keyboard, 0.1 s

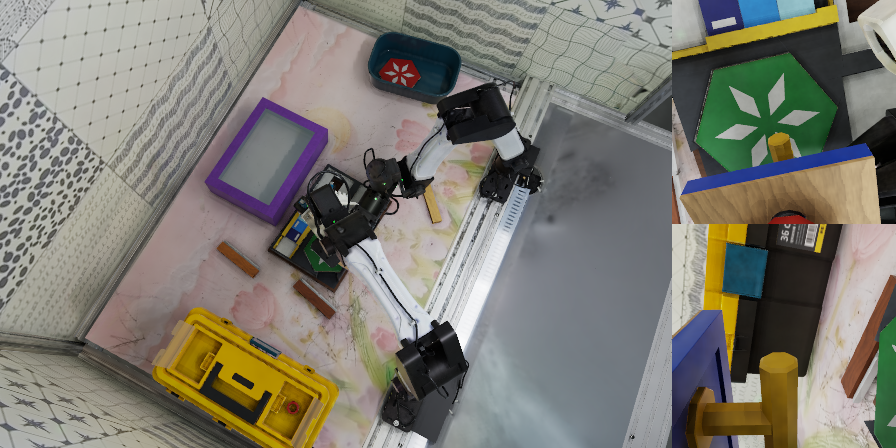R 21 1082 298, -53 12 -84, -11 97 21, 11. L -3 1023 291, -10 97 22, 70 -9 71, 38. Camera 1189, 0 95 31, 100 0 0

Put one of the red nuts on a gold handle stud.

R> x11 L> i1 q12 l3
